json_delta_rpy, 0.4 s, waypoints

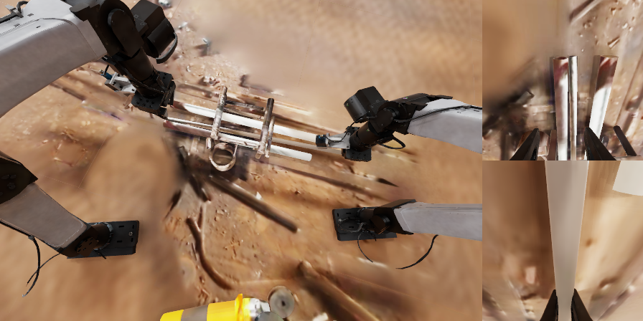R 218 -374 27, -6 -19 -98, 97 -25 -1, 14. L 342 193 124, -1 1 -100, 96 -29 -2, 46. Camera 76 8 554, 24 -5 -97, -5 -100 3

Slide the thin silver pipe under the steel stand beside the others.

{"right": {"position": {"x": 14.1, "y": 46.9, "z": -3.0}, "rotation": {"roll": 0.4, "pitch": -0.5, "yaw": -2.9}, "grip": 0.00}, "left": {"position": {"x": -0.1, "y": 0.0, "z": 0.1}, "rotation": {"roll": 0.0, "pitch": 0.1, "yaw": 0.0}}}
